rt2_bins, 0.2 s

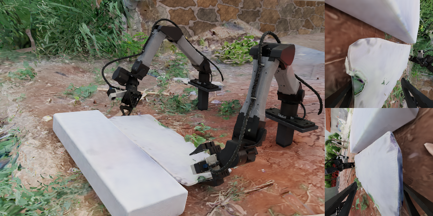R 499 -146 106, 35 75 -56, 19 -64 -75, 93. L 437 333 51, 48 -70 -53, 3 -59 81, 93. Camera 905 1028 550, -41 -85 -33, -90 44 0

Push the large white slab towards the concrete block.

0 128 127 124 128 129 129 0 128 128 127 128 127 130 0
